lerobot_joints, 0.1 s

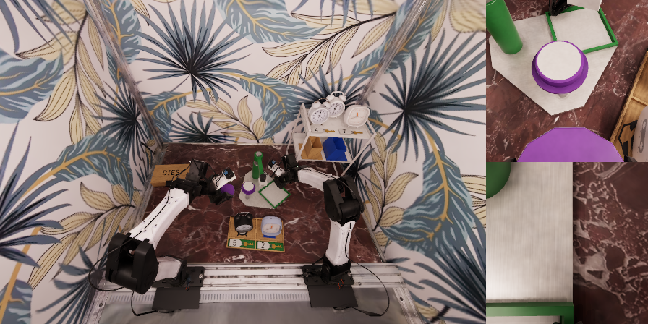R joints 16 118 78 -23 -9 -22, 451 -150 23, 37 27 -89, 63 -77 3, 7. L joints -17 77 59 -35 33 37, 302 115 183, 29 -67 -68, -91 -41 0, 66. Camera -94 68 887, 62 -3 -79, -1 -100 3
{"right_j1.pos": 16.2, "right_j2.pos": 117.6, "right_j3.pos": 77.7, "right_j4.pos": -23.3, "right_j5.pos": -8.9, "right_j6.pos": -21.9, "right_grip.pos": 8, "left_j1.pos": -17.1, "left_j2.pos": 77.3, "left_j3.pos": 59.2, "left_j4.pos": -34.7, "left_j5.pos": 33.2, "left_j6.pos": 36.8, "left_grip.pos": 72}

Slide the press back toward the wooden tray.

{"right_j1.pos": 19.4, "right_j2.pos": 116.0, "right_j3.pos": 75.3, "right_j4.pos": -24.4, "right_j5.pos": -8.2, "right_j6.pos": -18.6, "right_grip.pos": 0, "left_j1.pos": -17.1, "left_j2.pos": 77.3, "left_j3.pos": 59.2, "left_j4.pos": -34.7, "left_j5.pos": 33.2, "left_j6.pos": 36.8, "left_grip.pos": 57}
